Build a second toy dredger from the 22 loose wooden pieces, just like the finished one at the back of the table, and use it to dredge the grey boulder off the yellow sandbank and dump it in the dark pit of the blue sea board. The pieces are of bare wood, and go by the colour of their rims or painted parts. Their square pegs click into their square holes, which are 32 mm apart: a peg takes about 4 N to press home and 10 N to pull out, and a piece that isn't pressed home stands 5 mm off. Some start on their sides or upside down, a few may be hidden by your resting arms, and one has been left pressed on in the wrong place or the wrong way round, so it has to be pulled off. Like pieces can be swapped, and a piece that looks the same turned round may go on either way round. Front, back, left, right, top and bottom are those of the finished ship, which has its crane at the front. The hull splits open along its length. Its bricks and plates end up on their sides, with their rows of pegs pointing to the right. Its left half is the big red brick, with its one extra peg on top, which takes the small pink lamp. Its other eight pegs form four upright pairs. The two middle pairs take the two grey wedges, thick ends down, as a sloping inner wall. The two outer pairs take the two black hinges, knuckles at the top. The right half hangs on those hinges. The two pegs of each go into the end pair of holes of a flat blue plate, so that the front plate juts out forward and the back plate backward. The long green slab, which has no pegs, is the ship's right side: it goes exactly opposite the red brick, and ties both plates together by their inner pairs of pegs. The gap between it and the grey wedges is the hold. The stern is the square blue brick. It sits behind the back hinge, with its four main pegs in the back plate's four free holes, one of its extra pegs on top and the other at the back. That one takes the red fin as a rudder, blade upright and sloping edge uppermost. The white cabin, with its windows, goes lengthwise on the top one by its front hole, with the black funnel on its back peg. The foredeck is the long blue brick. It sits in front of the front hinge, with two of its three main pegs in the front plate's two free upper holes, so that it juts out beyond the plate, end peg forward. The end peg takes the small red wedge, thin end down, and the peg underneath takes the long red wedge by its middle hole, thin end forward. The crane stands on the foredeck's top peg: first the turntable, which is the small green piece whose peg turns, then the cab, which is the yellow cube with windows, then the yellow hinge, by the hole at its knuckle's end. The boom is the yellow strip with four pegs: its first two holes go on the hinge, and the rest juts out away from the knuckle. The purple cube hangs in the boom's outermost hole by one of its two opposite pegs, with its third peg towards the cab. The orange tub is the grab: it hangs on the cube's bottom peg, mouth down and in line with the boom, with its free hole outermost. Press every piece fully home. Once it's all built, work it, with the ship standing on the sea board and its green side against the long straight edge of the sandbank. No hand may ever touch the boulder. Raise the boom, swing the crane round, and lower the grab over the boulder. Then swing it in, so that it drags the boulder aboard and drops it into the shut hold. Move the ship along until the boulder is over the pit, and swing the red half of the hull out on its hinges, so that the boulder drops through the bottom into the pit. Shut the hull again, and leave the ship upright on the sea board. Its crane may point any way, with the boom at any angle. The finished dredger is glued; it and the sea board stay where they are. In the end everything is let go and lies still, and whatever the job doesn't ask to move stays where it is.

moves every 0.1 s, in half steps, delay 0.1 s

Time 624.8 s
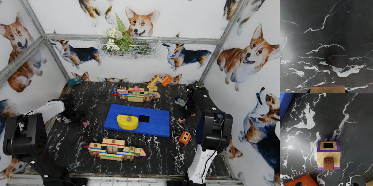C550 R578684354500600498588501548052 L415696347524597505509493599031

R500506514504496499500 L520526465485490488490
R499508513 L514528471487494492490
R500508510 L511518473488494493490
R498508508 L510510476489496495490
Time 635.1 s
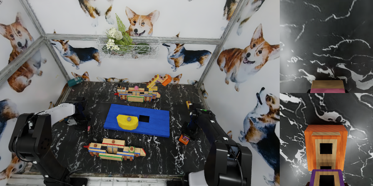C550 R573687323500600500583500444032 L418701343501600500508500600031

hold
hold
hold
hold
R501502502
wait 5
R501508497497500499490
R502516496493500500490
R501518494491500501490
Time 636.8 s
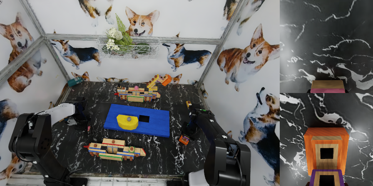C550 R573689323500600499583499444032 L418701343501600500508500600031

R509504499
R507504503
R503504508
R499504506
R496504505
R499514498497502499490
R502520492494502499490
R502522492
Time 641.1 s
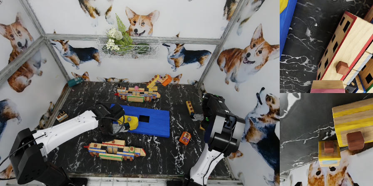C550 R617685334539588472560498580053 L462677317498600503524503403031

R508502502494494502500 L516506484504562499490
R507504500494498502500 L508502497505536497490
R504506499 L508494504506520494490
R503504498 L509488506506512494490
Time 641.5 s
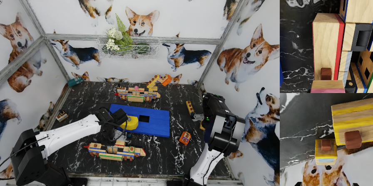C550 R618685335540587472557500582053 L463680314496600503494503400031

R501502494 L508488504506506494490
R498500494 L507486503506504494490
R499500496 L507488503506502494490
L506488501504502495490
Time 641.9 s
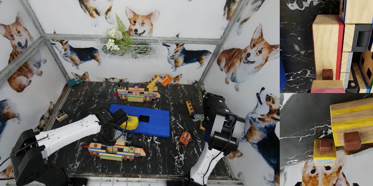C550 R618685335540587471557501582053 L464679314497600504491504400031

L504490502
L503496501
hold
hold
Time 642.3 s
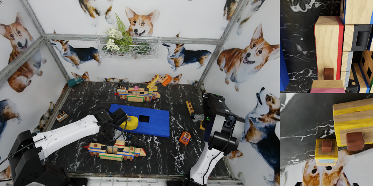C550 R618686335540587470557502582053 L464678315499600505490505401031

hold
R507518496 L502504499
R512532492 L501510497
R513534491 L501512497
R510542491 L499514498
R508540494 L500512500
R508538494 L500512500
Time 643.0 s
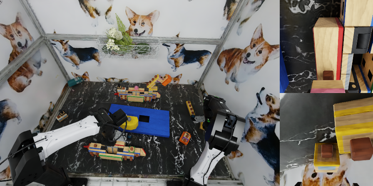C550 R620689333539587470558502581053 L465680314499600506490506401031

R509534496 L499512498
R508528497 L499512498
R506526498 L498512497
R504526495 L498512497
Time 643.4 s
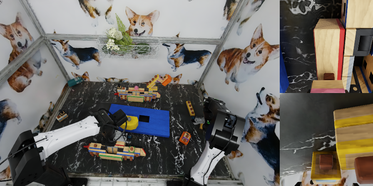C550 R622693333539587470558502582053 L465680315500600506490506401031

R504528495 L498512497
R504528492 L499510498
R504522495 L499508498
R501516494 L498508497
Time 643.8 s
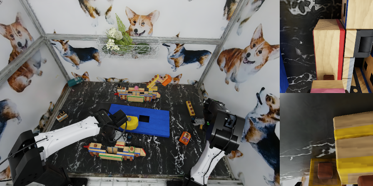C550 R622696332540587470558502582053 L465681315500600506490506401031

R501512497 L496508498
R498510497 L496508498
R497510495 L498506497
R497510495 L499506498
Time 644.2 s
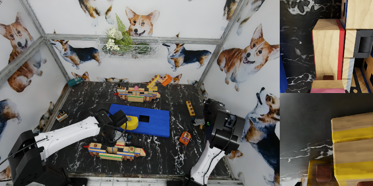C550 R623696333540587471558501582053 L465681314500600506490506401031

R498508497 L499504498
R499504498 L500504500
hold
hold
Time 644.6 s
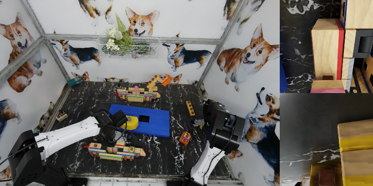C550 R622697332540587470557502582053 L464682314500600506490506401031

hold
hold
hold
hold
hold
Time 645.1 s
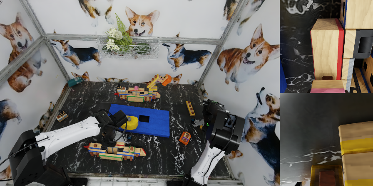C550 R622697332540587471557502582053 L464682314499600506490505401031

hold
hold
R500500500500500500460 L500508500497500502490
R500500500502500499460 L499516498495500503490
R500500500500500500466 L499516498495500503490
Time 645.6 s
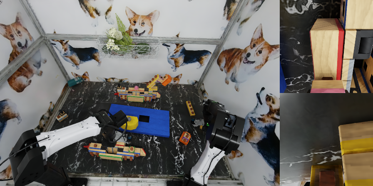C550 R622698332540587470557502582033 L465683314499600505490505401031

R500500500500500500470 L498514497495500503490
R498500501500500500470 L495516496
R498498501500500500470 L494524494497500499490
L492528491496500501490
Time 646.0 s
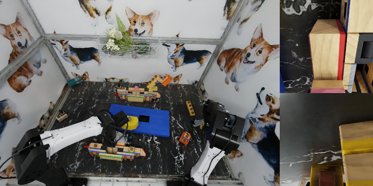C550 R622698332540587470557502582031 L465684314498600504490504401031

L489528488492500503490
L487534485492500506490
L486538483490502507490
L482542481488502511490
L481546479488502511490
L481546479488500511490
L481544479488500511490
L479544480488500511490
L479546480488500511490
L479544480488500511490
L481546479488502511490
L481544479488502511490
L481544479488500511490
L477550480486500512490
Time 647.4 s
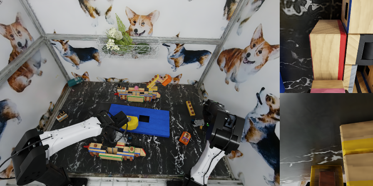C550 R622698332540587470557502582031 L465685314498600505490505401031

L474554479486500515490
L470558477484500516490
L473558477484500516490
L473556477484500516490
L474556479486500515490
L473556477484500516490
L474556479484500516490
L474554479486500515490
L473558477484500516490
L473558477484500516490
L474556479486500515490
L480544485481500511490
L486532490480500506490
L491522494483500504490
L497508499492500498490
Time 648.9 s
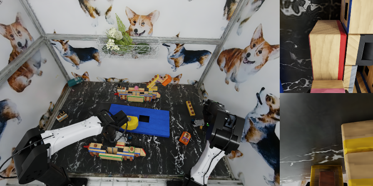C550 R622697332540587470557502582031 L465685315499600502490501401031

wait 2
L491514494493500504490
L485526488490500507490
L479540483486500512490
L472552476482500517490
L472552476482500517490
L473550477481500515490
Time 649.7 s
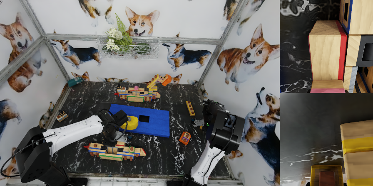C550 R622697332540587470557502582031 L465686315499600500490500400031

L473550477484500516490
L473550477484500516490
L472550476484500516490
L472550476484500516490
L472550476484500516490
L472550476484500516490
R500470500503502501490 L488524489493500507490
R499440498506502501490 L501496502502500499490
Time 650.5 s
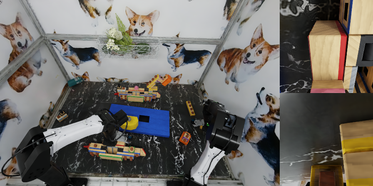C550 R622697332540587470557502582031 L465686315499600499490499400031

R492438498534522508490 L501498502502500499523
R483448492563542515490 L501498502500500500523
R476472492587558526490 L499466503500500500521
R471496503601562531490 L498434501
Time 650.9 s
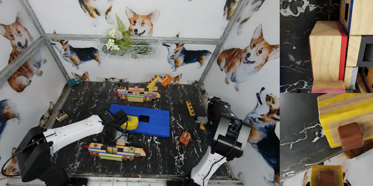C550 R622689331535592483566488574031 L465685315499600500490499400052

R467502527611560536490 L474422508492516517500
R465494545618556536490 L443426509486530536500
R465474555628548536490 L391466521472542555500
R464456558634542538490 L350502529462548565500
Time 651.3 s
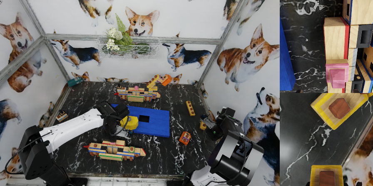C550 R617691326521596519589473538031 L465675319494600499484498401053

R453452549634530542490 L336482546471520543500
R446448541634520542490 L347442562490494517500
R442480532611510539490 L362396567514470493500
R446504527587500536490 L373378562531458482500
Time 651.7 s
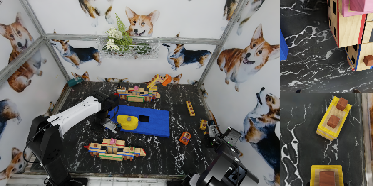C550 R608693325513575565598482501031 L442673329478597487485484402053

R464504529563494522490 L376366538540450478500
R482500527547494512490 L380362526545446477500
R493488526536492500490 L386364510546442476500
R497494521525494495490 L390368502549440476500
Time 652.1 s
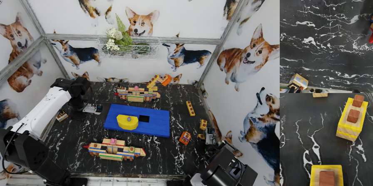C550 R602699326505558581600498496031 L421654339490599505516507401053

R497500514518494495490 L392370486550438478500
R496506508514496495490 L392370479554438480500
R492504503511496498490 L387374475555436485500
R491504497507498500490 L384380475554436487500
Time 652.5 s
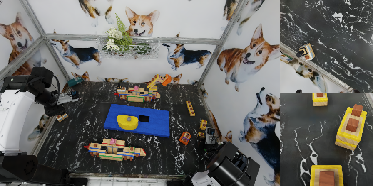C550 R603700329504552585600496497031 L401636338493596529550528418053

R489504495 L376420502541440489500
R489504495 L370458530529446490500
R489504495 L391526567508466490500
R489504495 L407576591493482490500
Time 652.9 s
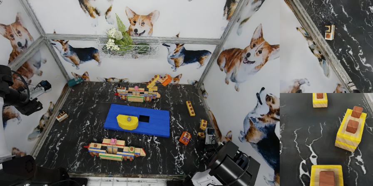C550 R603700329505551586600495497031 L380625336485590541576538446053

R489504495 L438612597482498491500
R491504497 L453622592480504492500
R493504497 L469630579477508494500
R494504499 L473636571474510493500
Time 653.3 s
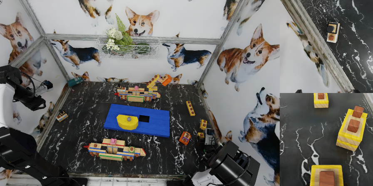C550 R602700329505550587600495497031 L370645349491596527581523446053

R496504498 L483644560472512495500
R496504498 L484650552471514496500
R496504498 L489636537474514498500
R496502498 L492624527477514498500
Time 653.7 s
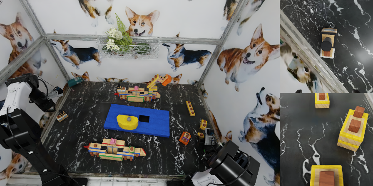C550 R602700329504549587600496498031 L367670358498599510579507440053

R497502499 L496592515483512500500
R499502498 L498566511488510501500
L498534504492508503500
L498516501497506502500
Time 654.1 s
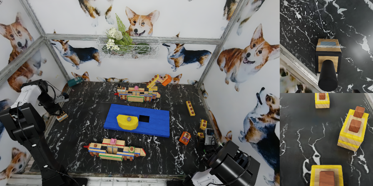C550 R602700329504549587600496498031 L367685361501600501577500437053

L499506498497506502500
L501504497497506502500
L501504497497506502500
L501504497497504502500
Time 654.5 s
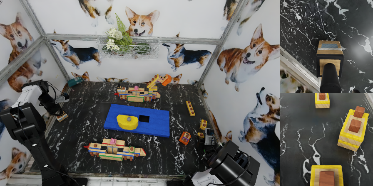C550 R602700329504549587600496498031 L367686361501600501577500436053

L501504497
L501504497
L501504497
hold
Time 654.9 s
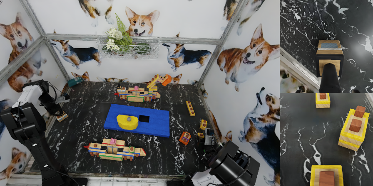C550 R602700329504549587600496498031 L366686361500600500576500435053

hold
hold
R500502500498500501523 L504522499
R500502500498500501523 L504538499
R500502500500500500521 L503536501
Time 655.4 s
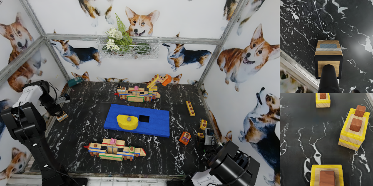C550 R601701328503551586600498498042 L367688361500600499576499434053

R509490506504500492500 L498530508
R511484509506500491500 L495526511
R511486509506500491500 L497526509
R510486508506500491500 L497526507
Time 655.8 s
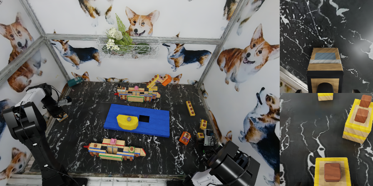C550 R600702328502552585600501498053 L367693360500600498575499434053

R510488508504500492500 L497518507
R506492506504500495500 L497516507
R504496502 L499516506
L499518506
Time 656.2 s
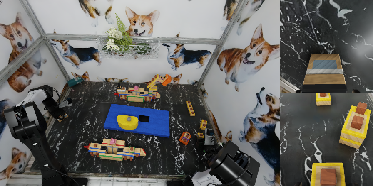C550 R602700328503550586600497498053 L367697360500600498575499434053

L501518504
L499512506
L498506504
L498502504
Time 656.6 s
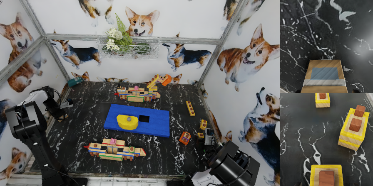C550 R602700329504550587600497498053 L367699361500600498575499434053

hold
hold
hold
L500500500500500500460
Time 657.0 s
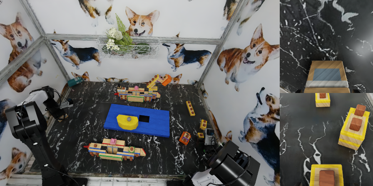C550 R602700329504550587600497498053 L367699361500600499575500434053

L500500500500500500460
L500500500500500500466
L502500499500500500469
L500500500500500500469
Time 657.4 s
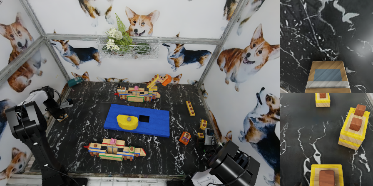C550 R602700329504550587600497498053 L367699361499600499575500434031

L502500499500500500469
R499482484 L506468498500498500490
R499464467 L509434499500496500490
R500442454495506511500 L547412498502474499490
R494436451488508522500 L583396497503452501490
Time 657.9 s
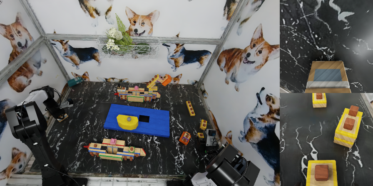C550 R604697326507550587600495495053 L368698361500600498576498435031

R490454471469526557500 L620396484503430501490
R487474487451544588500 L637398475506414501490
R482494498437568603500 L640410454506398501490
R475506495426586605500 L637422442503386501490
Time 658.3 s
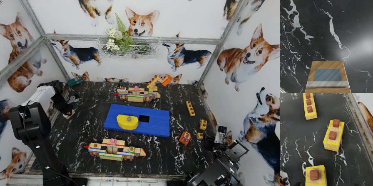C550 R606684325507559581598512483053 L388686359500600497591499458031

R472510487420606593500 L633432429503376501490
R478504481416620579500 L630436422506370501490
R480492475419634552500 L622444406506366501490
R485484471422642531500 L613448400507362503490
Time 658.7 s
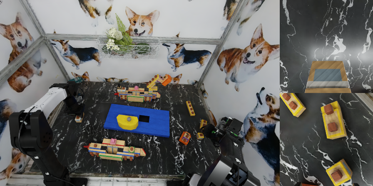C550 R602681331504585553571535439053 L412679348500600496600500508031

R490510468428634508500 L599458392507360503490
R501536470437624492500 L588468387506358501490
R510554464448596484500 L572480381506358501490
R516550467462572480500 L559486380507358500490
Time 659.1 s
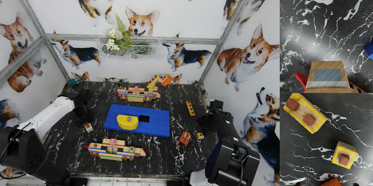C550 R597683334515598516525512404053 L431675331500600497578502563031

R520518477479548480500 L542496390507368500490
R520496487490530482500 L531502402507376500490
R516484492495518486500 L516514441507406500490
R513484491495510489500 L509522470507432500490
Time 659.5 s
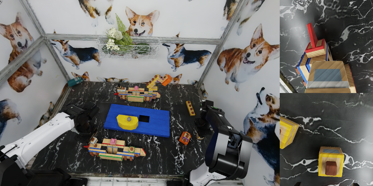C550 R598690332522598501503500400053 L439677313499600497532503595031

R510486491494506492500 L501514494506458498490
R509486492494504492500 L501502504508476497490
R506488494496502493500 L502490506508486497490
R503494493 L501490504506492498490
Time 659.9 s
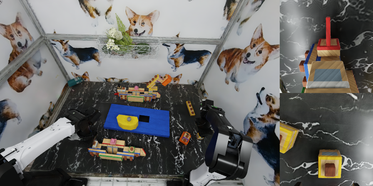C550 R599688332525597500500500400053 L440680311499600497512503599031

R501496494 L498490501506494498490
L497490499504496499490
L497490499
L497494499
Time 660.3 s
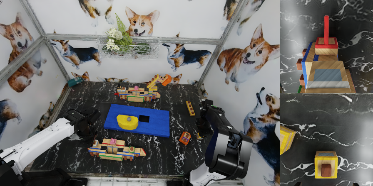C550 R600688331526596498500498400053 L440680311500600499509501600031

L496496498
L496496498
L496496498
L497498499
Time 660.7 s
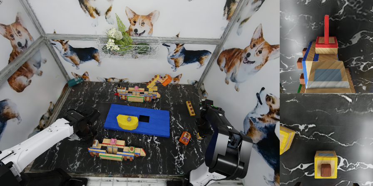C550 R600688331526596498500498400053 L440679311500600499509501600031

hold
hold
hold
hold
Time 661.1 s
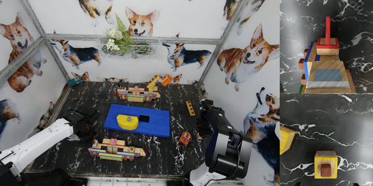C550 R600688331526596498500498400053 L440679311499600499509501600031

hold
R503518501 L500506500
R506536501503502501500 L500512500
R506538498 L500514500
R503546493 L499514498
R504548492 L499512498
R503552491495502503500 L500510500
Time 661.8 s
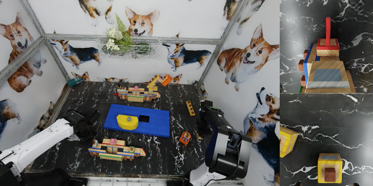C550 R600690332527596501500501400053 L440680311499600499509501600031

R505552489493502504500 L500508500
R505544489493500504500 L500508500
R504540488495500503500 L500506500
R501540487495500503500
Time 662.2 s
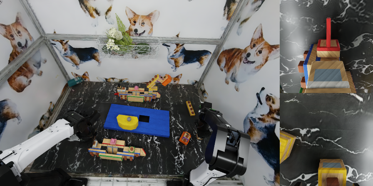C550 R601694332527596501499501400053 L440680311499600499509501600031

R500544486493500504500
R501544487492500503500
R500538486492500503500
R499532484492500503500
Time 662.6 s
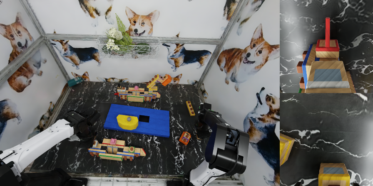C550 R601697333527596501499501400053 L440681311500600499509501600031

R499526484492500503500
R500526483492500503500
R499526481492500503500
R499522484492500503500
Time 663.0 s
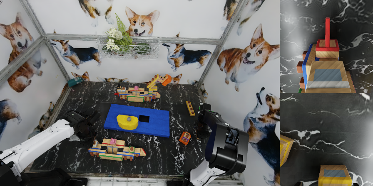C550 R601698332527596500499501400053 L440681311500600499509501600031

R500512490
R501504497
hold
hold
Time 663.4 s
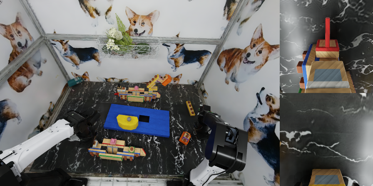C550 R601700331526596498499498400053 L440681311500600500509501600031

hold
R499500498500500500460 L499506498498500504490
R499500498500500500460 L498512497494500506490
R499500498500500500465 L498516497493500504490
